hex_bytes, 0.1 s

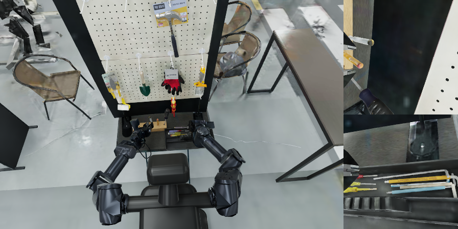R 93 1326 749, -24 89 39, 1 41 -91, 4. L -192 1271 747, 33 40 85, 91 -37 -18, 29. Camera 1448, -2 84 55, 100 3 0

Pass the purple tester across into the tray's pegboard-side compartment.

88E7FB85B7DD8767E5FFF7DA7AF86584C7D2892B84
